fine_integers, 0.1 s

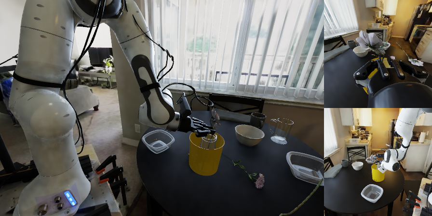R 599 -120 217, 82 -51 -27, -54 -84 -3, 28. Camera 59 -512 608, 51 76 -40, 83 -56 0
59915,-12011,21660,21791,-6598,16656,2840

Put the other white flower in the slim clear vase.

57706,-10721,22718,21772,-6585,16638,2810
